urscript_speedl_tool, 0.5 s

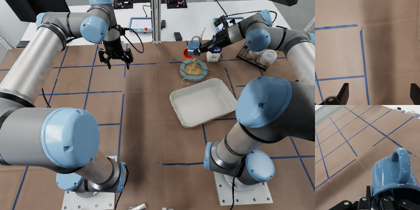R 187 615 677, -77 62 11, 43 38 82, 11. L -198 628 580, 2 99 -12, 100 -2 -6, 88. Camera 940, -2 86 51, 100 2 0

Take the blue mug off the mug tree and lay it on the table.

speedl(in_tool([-0.003, 0.005, -0.001, -0.01, 0.00, 0.02]), a=5) # right
rq_move(255) # right
speedl(in_tool([0.000, 0.000, 0.000, 0.00, 0.00, 0.00]), a=5) # left
rq_move(0) # left
